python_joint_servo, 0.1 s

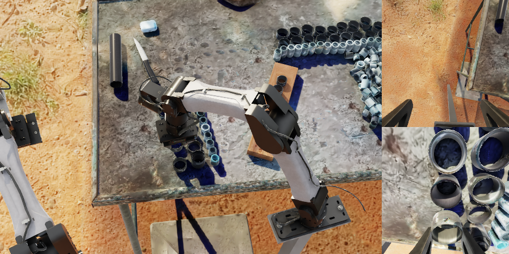R joints 44 120 97 -64 1 46, 293 -21 57, 3 3 -100, -3 -100 -4, 37. L joints 13 78 98 -83 6 10, 281 362 295, 46 1 -89, 3 -100 0, 92. Camera -361 130 1255, 50 -15 -86, -28 -96 0
right.servo_j([0.772, 2.090, 1.698, -1.122, 0.010, 0.805])
right.gripper.move(0.037)
left.servo_j([0.229, 1.354, 1.717, -1.453, 0.104, 0.179])
left.gripper.move(0.092)

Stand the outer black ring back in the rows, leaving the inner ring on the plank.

right.servo_j([0.775, 2.142, 1.684, -1.092, 0.010, 0.799])
right.gripper.move(0.032)
